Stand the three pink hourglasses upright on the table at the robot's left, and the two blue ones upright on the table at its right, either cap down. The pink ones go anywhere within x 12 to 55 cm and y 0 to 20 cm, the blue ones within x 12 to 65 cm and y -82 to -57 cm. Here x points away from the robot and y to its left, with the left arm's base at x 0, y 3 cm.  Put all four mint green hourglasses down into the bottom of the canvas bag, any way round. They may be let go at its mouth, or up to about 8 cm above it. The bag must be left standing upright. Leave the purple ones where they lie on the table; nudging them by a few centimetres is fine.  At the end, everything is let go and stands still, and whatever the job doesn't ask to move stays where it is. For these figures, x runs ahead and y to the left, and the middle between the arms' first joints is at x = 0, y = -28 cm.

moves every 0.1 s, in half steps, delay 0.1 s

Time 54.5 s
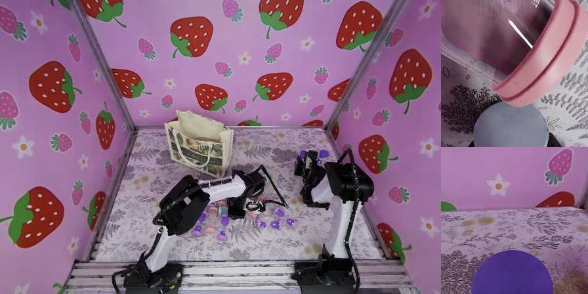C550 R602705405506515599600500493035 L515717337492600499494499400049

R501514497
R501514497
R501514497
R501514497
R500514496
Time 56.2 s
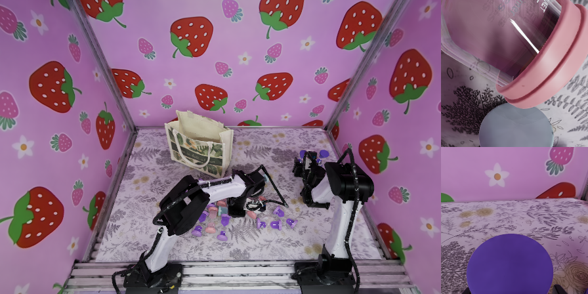C550 R602709404507521598600500493061 L516717338492600500494499400035

R498426501513500498500 L497478499500500500465
R497398499517500498500 L499458498
R496370473521500498500 L498426501503498496490
R492358448521500498500 L501398502506494490490
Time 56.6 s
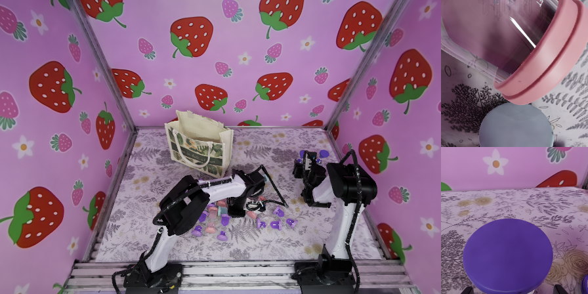C550 R602708403507526596600500493061 L515716338491600499494499400035

R489376436510488488500 L493378513518484478490
R483392444503476479500 L480376519525476470490
R472418458494464470500 L462374532530470465490
R456448461484456463500 L452378546531466464490
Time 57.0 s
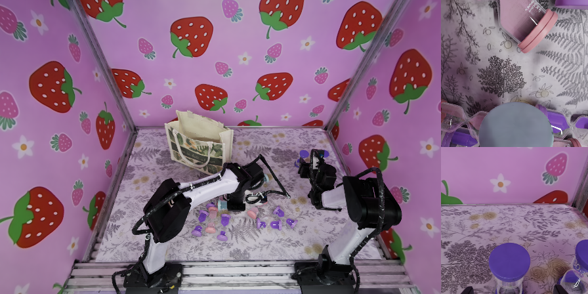C550 R602693394504524597600496497061 L515699339503600508501508400035

R437470464478450460500 L449376563533464463490
R429476469477448458500 L448374571535466463490
R423468476480446456500 L445374574534468461490
R418462478482446455500 L443372575534468461490
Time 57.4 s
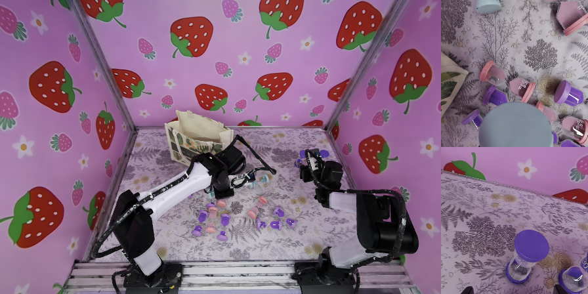C550 R597692388490540591596482519061 L505679348518595526523522405035

R411462477483444457500 L447370578534470461490
R412464475483444457500 L453366581536472460490
R414468476483446457500 L460356589537474457490
R416468475483446457500 L459350592539474454490
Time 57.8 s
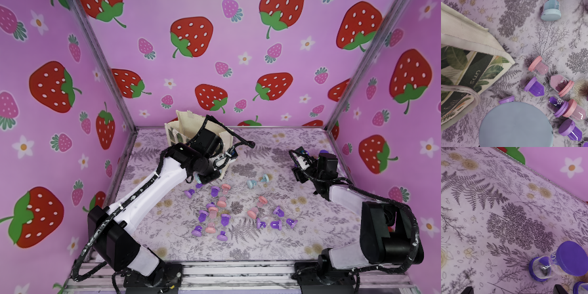C550 R585692385477557579583469546061 L493662359525587543544530415035

R416468475484446459500 L461348597539474454490
R421472477484448459500 L462350599541476453490
R426482477481450458500 L463352605543476452490
R428492476479452457500 L464362616543474452490
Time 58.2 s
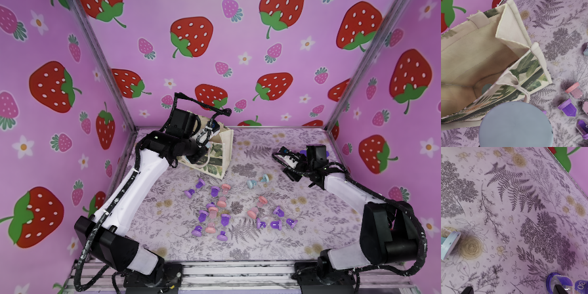C550 R572689382469571564561463570061 L483643373531573561564532430035

R431492474479452457500 L467382626541474453490
R434490475479452457500 L468396634543474452490
R435490477479452457500 L471418635545474451490
R437490477479452457500 L471428635548472449490
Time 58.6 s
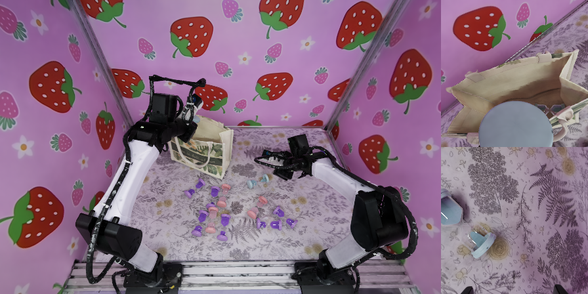C550 R560691379471585544535466587061 L474631389531556577581527447035

R440494474477452458500 L476442628552472447490
R444494472478452460500 L480460622552472447490
R448494472478450460500 L485468601550474453490
R453494472478450460500 L487460582549474455490
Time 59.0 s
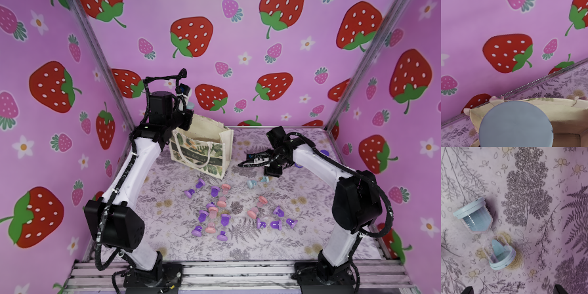C550 R549692378481595526507475597061 L470631406528538588592515464035

R461496475475450459500 L488446557548476463490
R471500472475450459500 L489436541545478469490
R484504472476454461500 L494438528539484476490
R496504470476458465500 L495444521533488481490
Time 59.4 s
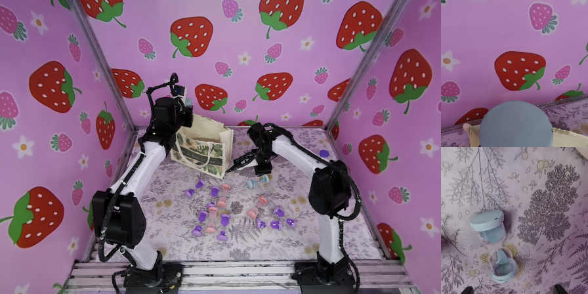C550 R541694378495599511480489597061 L467631413522523595597504477035

R505510473483468475500 L499456516525492488490
R507516479490476485500 L504462512521496492490
R506516481496484491500 L505466511518498496490
R500514487500488496500 L504470509516500496490
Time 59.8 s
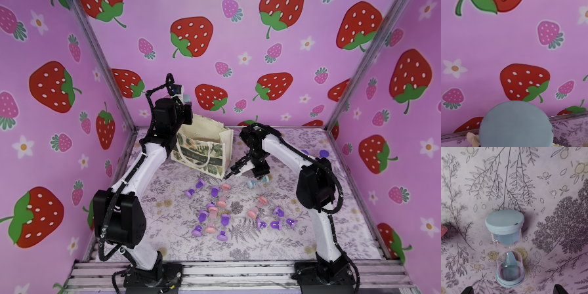C550 R542699375506600501468501595061 L466629414519516597598500481035

R495506494504490498500 L504474509514500497490
R490498498504492500500 L504474509514500497490
R487490502505492502500 L504476509513500498490
R487488502505492502500 L504476509513500498490
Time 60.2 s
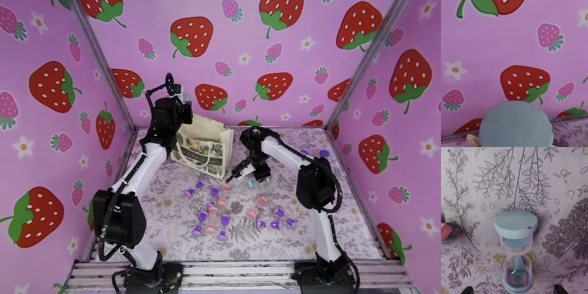C550 R543701374508600499466504594061 L466628414518515597598499481035

R487488502505492502500 L504476509513500498490
R487488502505494502500 L506476508513500498490
R487488502505494502500 L506476508513500498490
R487488502505494502500 L504478509513500498490
R487488502505494502500 L504480509513500498490
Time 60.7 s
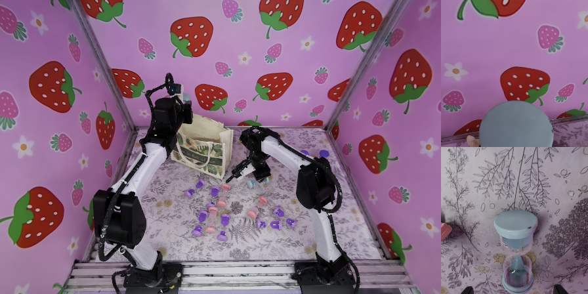C550 R543701374508600499466504594061 L467628414518514597598499482035

R487488502505494502500 L504482507511500499490
R487488502505494502500 L504484507511500499490
R487488502505494502500 L504486507509500500490
R490488503505496502500 L504486507509500500490
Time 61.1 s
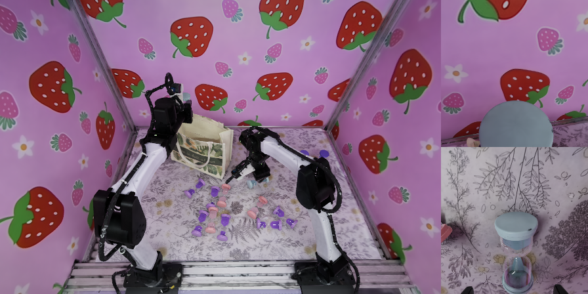C550 R542701374509600499465504593061 L467627414518513597598499482035

R496488504505498502500 L504486507509500500490
R498488505 L504486507509500500490
R498488505 L504486507509500500490
R497488504 L504486507509500500490
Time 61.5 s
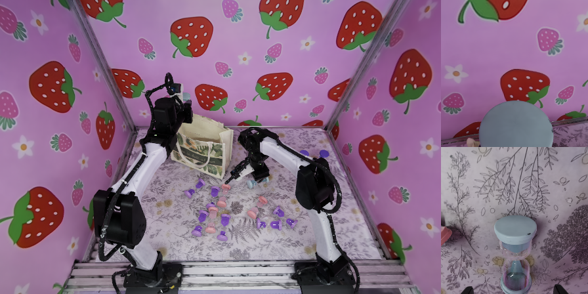C550 R541701374508600499464504593061 L467627414518513597598499482035

R497488504 L504486507509500500490
R497488504 L504488507508500498490
R497488504 L504492504
R497488504 L503494501
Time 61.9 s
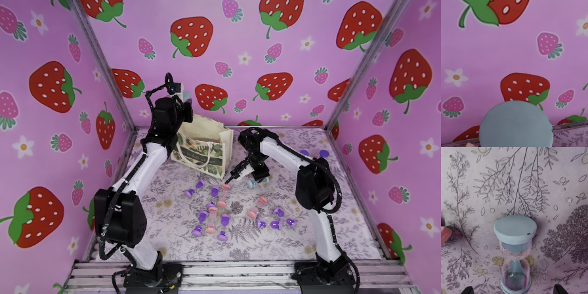C550 R541701374508600500464503593061 L467626415518510598598499482035

R497488504
R497488504
R499490503
R499490503
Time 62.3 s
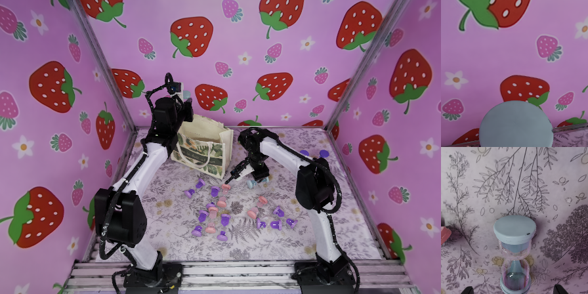C550 R541701374508600500464503593061 L467625415518509598598499482035

R499490503
R500490500
R500490500
R500490500
R500490500
R501508502501500502487 L500514500
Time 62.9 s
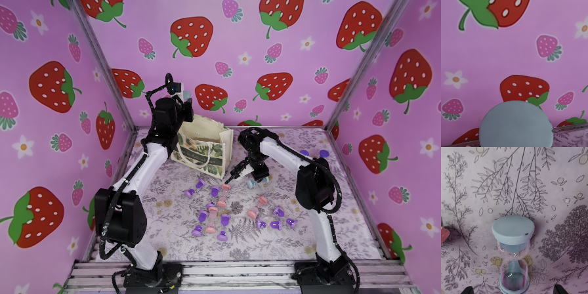C550 R541701374508600500464503593061 L467625415518509598598499482035

R501526502501500502487 L502530499
R503544501501500502492 L504544498
R505558497 L505544497
R504558500 L503534496
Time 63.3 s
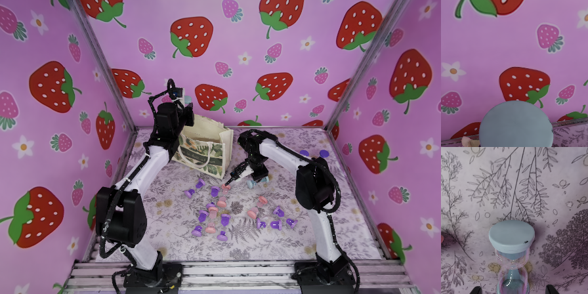C550 R541705374508600500463503593049 L468632415518511598598499482035

R502556504 L504526498
R503550505 L502516499506500499490
R502548504 L502510499506500499490
R504544503 L501504502
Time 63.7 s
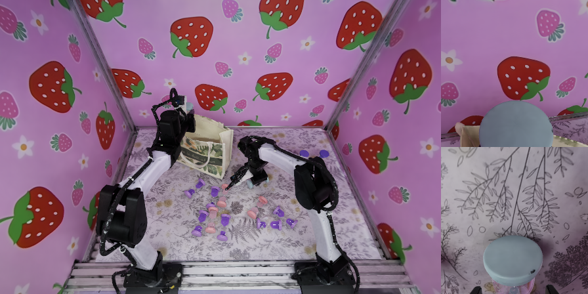C550 R541712374507600502463501593049 L468639414519511598598499481035

R504542498 L501506502
R507538496
R508534494494502496500
R510526493494502496500
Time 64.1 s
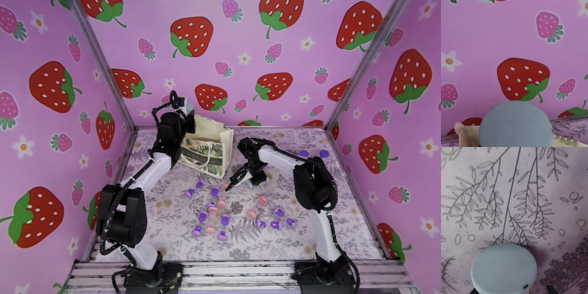C550 R541714375506600504463498593049 L468639414519509598598499481035

R509520491494502496500
R511520490494502496500 L501504502
R511520490494502496500
R511520490494502496500
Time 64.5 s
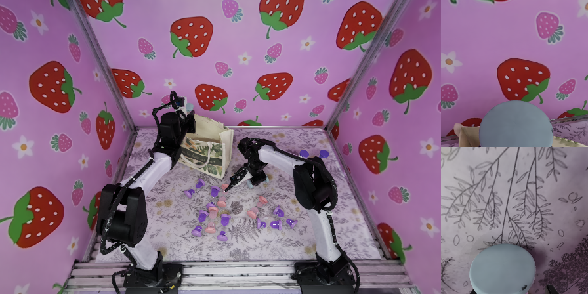C550 R540714375506600504463498593049 L468639414519509598598499481035

R511520490494502496500
R511520490494502496500
R509520491494502496500
R505516493494502496500
R504512496
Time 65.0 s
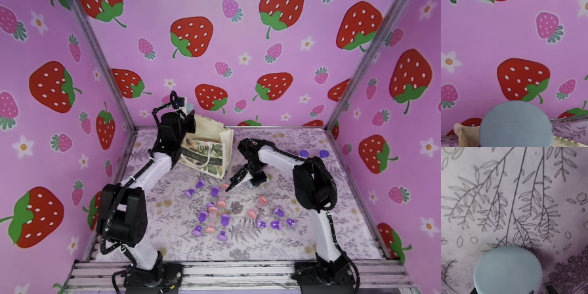C550 R541715374507600503463499593049 L468639415519509598598499481035

R503508496
R503504496
R501504497
R501504497
R503504496
R503504496
R503504496
R503504496
R503504496
R503504496
R501502497
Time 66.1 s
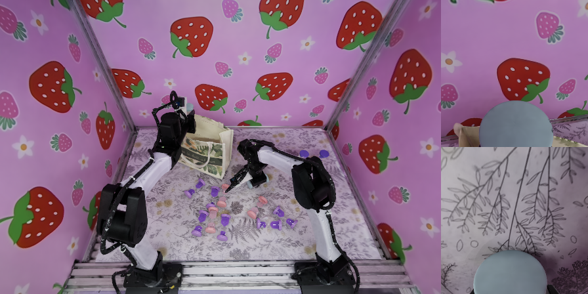C550 R541716374507600502463501593049 L468639415519509598598499481035

hold
hold
R499496503
R497496504
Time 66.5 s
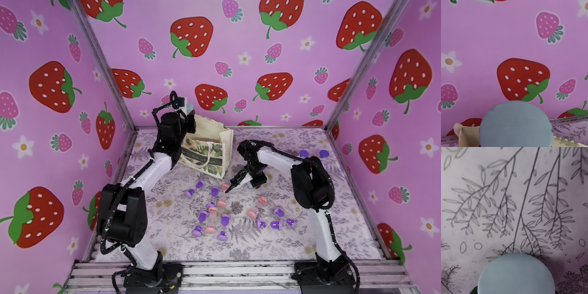C550 R542717373508600501463502593049 L468639415519509598598499481035

R497496504
R497496504
R497496504503500501460 L500500500500500500527
R497496504503500501460 L500500500500500500527
R497496504501500502466 L500500500500500500525
R497496504501500502465
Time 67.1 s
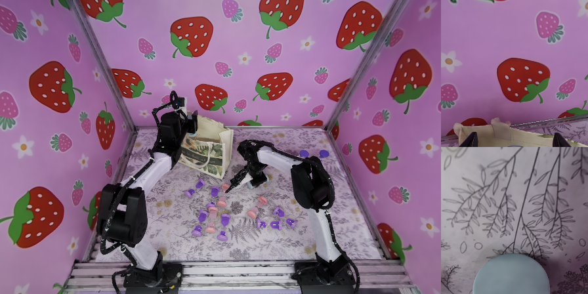C550 R542717373508600501463502593035 L468640414519509598598499481061

R497496504503500501465
R497496504
R497496504
R500496504
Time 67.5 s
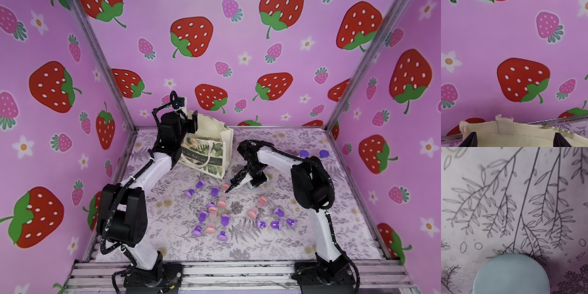C550 R542717373508600501463502593035 L468640414519509598598499481061

R498476505 L498480496
R498456505 L498462492
R497424504504504507490 L495450471491500500500
R496402504508506512490 L493442450483500502500
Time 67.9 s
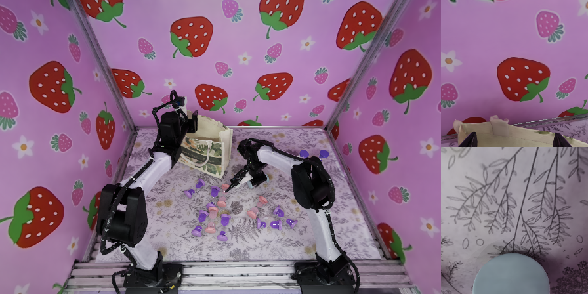C550 R541715374508600500463503593035 L468639415519510598598499481061

R490386503513514527490 L495458422468500503500
R483368506522522540490 L498472405456502502500
R471350514528528553490 L503510394447502502500
R461350517528530557490 L507548387439500503500
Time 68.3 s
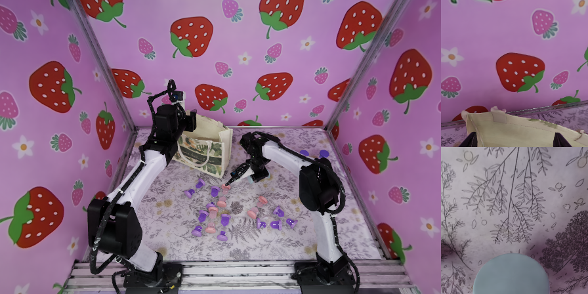C550 R541703374500600505469496595035 L469631406519522596598498481061

R447354524528530560490 L511582378431500505500
R442358527528530560490 L511590374431500505500
R437352531528530562490 L508586369433498504500
R434336537532530564490 L507580365436496505500
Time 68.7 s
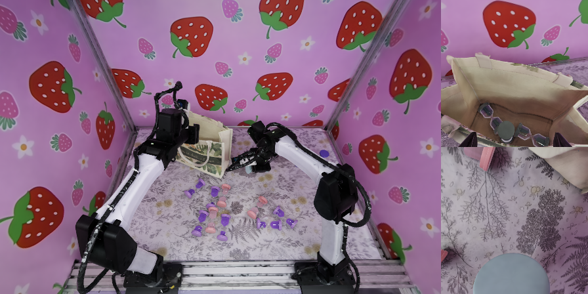C550 R536687375480597516486481597035 L473641390521550584598495479061

R430320544537530569490 L509580366438496506500
R427310545537530571490 L509582366438496506500
R422306545537528571490 L511586369439494508500
R418300547537528571490 L509590370437494509500
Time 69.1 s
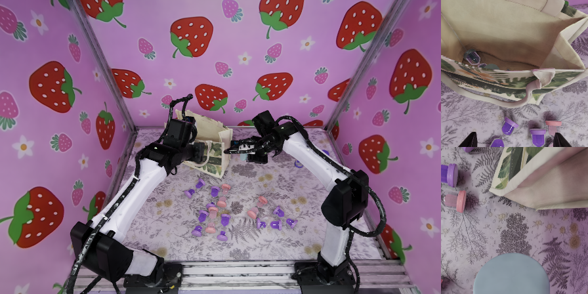C550 R529670380462587530508470595035 L477653372520573565597492479061

R412296548536526573490 L511598374438492511500
R408292548536524573490 L511604378437492513500
R404298554534526577490 L515610383436492516500
R400312559531526576490 L519612390435492517500
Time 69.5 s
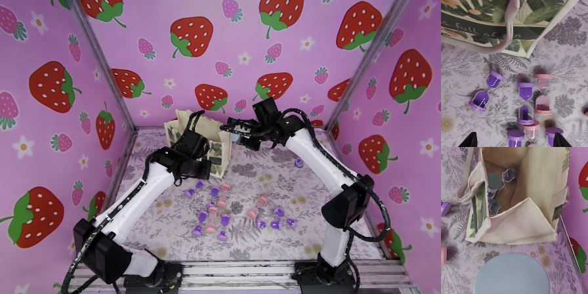C550 R518648387446570548531464588035 L483666356517588544598491480061

R391354568522528576490 L523614397433490518500
R390384575517530574490 L526610400433490518500
R395412577514532578490 L523598408436488519500
R403422575513534581490 L519590412436488519500
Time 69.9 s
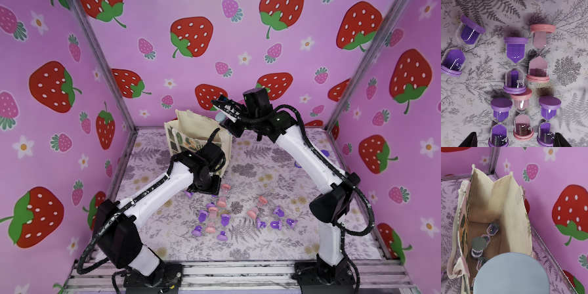C550 R501634395436550558552472581035 L490682344510598517598493483061

R427422563517532579490 L507570429440488519500
R445424552518530576490 L501550444446490518500
R467426537520524566490 L496534460462492512500
R480420528523520560490 L489532465471494510500
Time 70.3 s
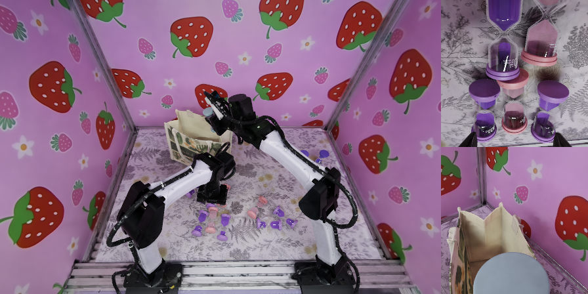C550 R489636403434534567568489572035 L494695337501600493599498487061

R489414519525514550490 L484528468479494508500
R495412512525512541490 L482528469483494506500
R498408505524508535490 L482522473486494507500
R501412502523506529490 L484514477487496506500
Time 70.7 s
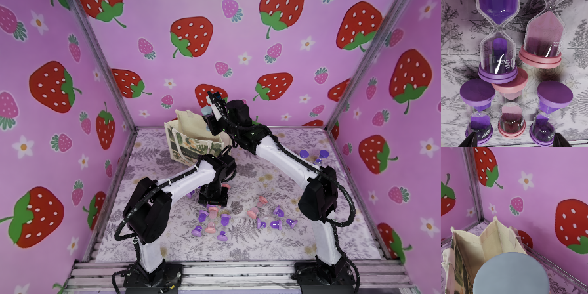C550 R487637406435524572574498567035 L494699336500599487599498488061

R502420499521504523490 L485506478487496506500
R504424498521502521490 L482504478487496506500
R503426496521502519490 L482504478487496506500
R503426496521502519490 L482504478487496506500
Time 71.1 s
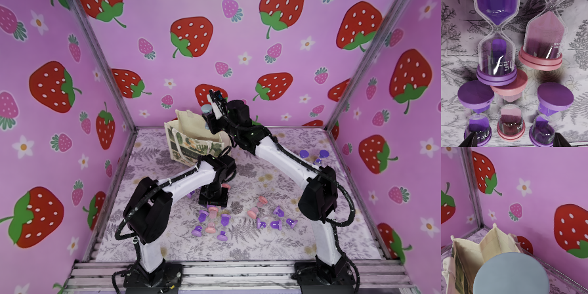C550 R487635406435521573575500566035 L494700336501599488599498488061

R503426496520502517490 L483504475487496506500
R503426496520502517490 L483506475487496506500
R503426496520502517490 L481506476487496506500
R503426496520502517490 L481504476488496508500
R503426496520502517490 L481504476487496509500
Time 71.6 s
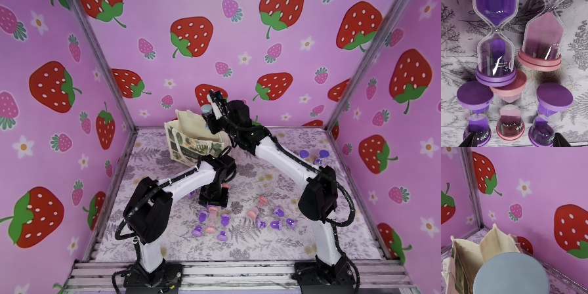C550 R487635407435521573575500566035 L495700336501599488599498488061

R503428496520502517490 L481504476487496509500
R504434494517502516490 L481504476487496509500
R504444494513500513490 L481502476488496508500
R505452493512500510490 L481502476487496506500
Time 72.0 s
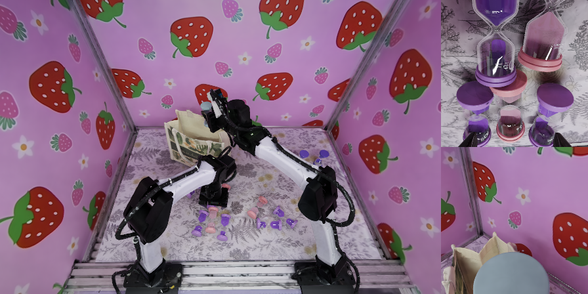C550 R486632407435516575576500565035 L495700336501599487599498488061

R505456493509500509490 L481502476487496506500
R505456493509500509490 L481502476487496506500
R505456493509500509490 L481502476488496508500
R506456495509500509490 L481502476488496508500
R506456495509500509490 L481502476488498508500
R505456493509500509490 L480502478488498508500
R505456493511500508490 L480502478488498508500
R506458495511500508490 L481502476488498508500
R506456495511500508490 L482502478488498508500
R505458493511500508490 L482502478488498508500
R506458495509500509490 L482502478488498508500
R506458495509500509490 L482502478488498508500
R505460493508500507490 L482502478488498508500
R505460493508500507490 L484502481489498505500
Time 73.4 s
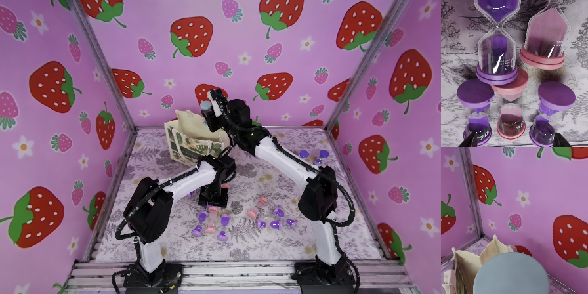C550 R486632407435515575576500565035 L494700335500599486599499489061

R506458495508500507490 L488502486493498504500
R505458493510500506490 L493502490
R505458493510500506490 L497500495
R506460495508500507490 L498500496
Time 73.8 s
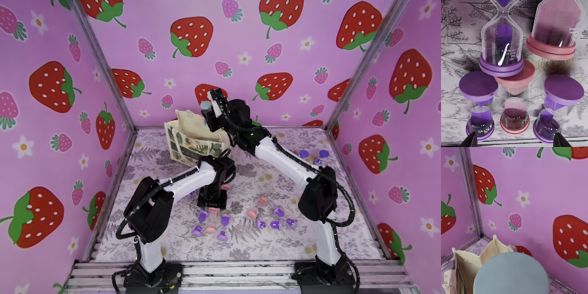C550 R486632407435515575576500565035 L493700333498598483599500489061

R506460495508500507490
R506460495508500507490
R505472493508500507490 L499510498498498501480
R505484493508500507490 L499518498498498501480
R505498493508500507490 L500528500500498500488
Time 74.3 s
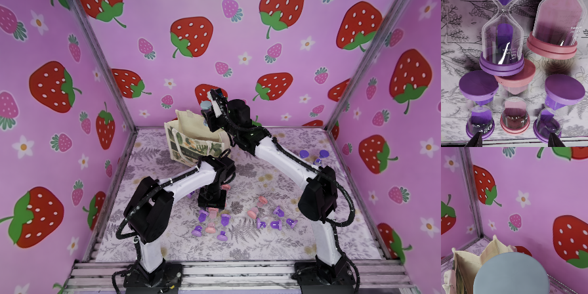C550 R486632407435515575576500565035 L493701333498598482599500489048

R506504495508500507490 L504532504
R506498495511500508490 L509524509
R505488493512500510490 L510514511
R508476494512500510490 L510506511
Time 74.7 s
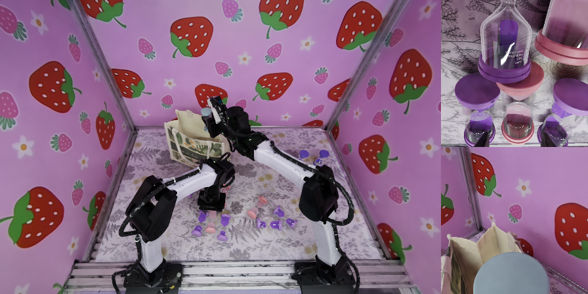C550 R486641407436517574576500565035 L492705332496598480599502490042

R508466494512500512490 L507504510
R508460494512500512490 L506502508
R507458492512500510490 L505502506
R508458494511500508490 L505502506
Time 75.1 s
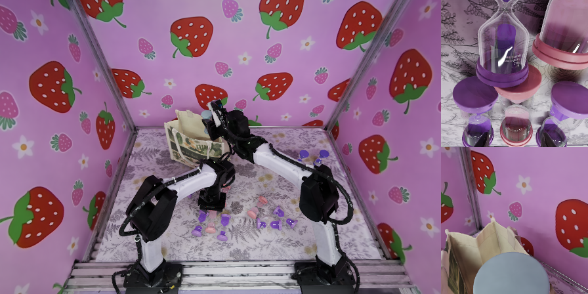C550 R486643407435516575576500565035 L492705332497598481599501490042

R508458494511500508490 L505502506
R508460494508500507490 L505502506
R508462494508500507490 L505502506
R508462494508500507490 L505502506
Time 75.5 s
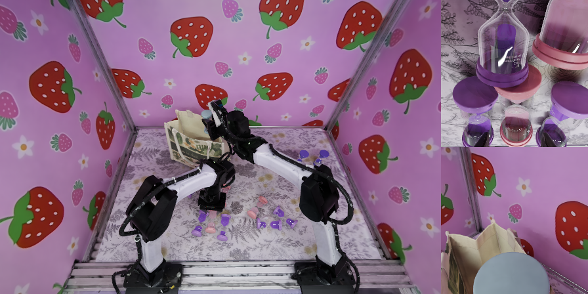C550 R486643407435515575576500565035 L492705332497598481600501490042

R508462494508500507490 L505502506
R508462494508500507490 L503502505
R508462494508500507490
R508464494508500507490
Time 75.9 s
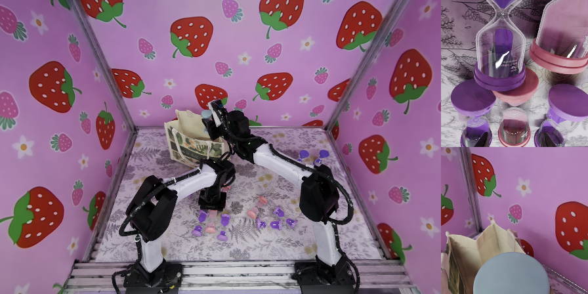C550 R486642407435514575576500565035 L493705333498598482600500490042

R506466495507500505490
R505474497504500504490
R502488499
R502494499
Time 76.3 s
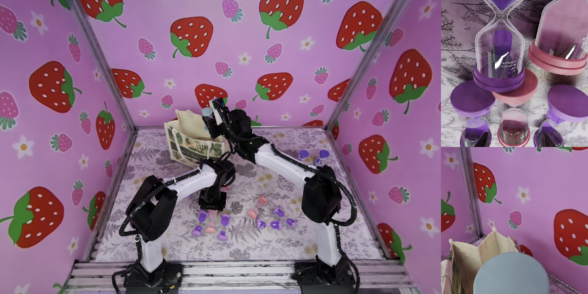C550 R487639406435511575576500565035 L493705333498598482600500490042

R500494500
R500494500
R502494499
R500494500
R500494500
R502494499
R502494499
R500494500
R500494500
R500494500
R500494500
R502494499
R500494500 L500510500
R502494499 L500520500
R502494499 L500528500
R500494500 L503530501
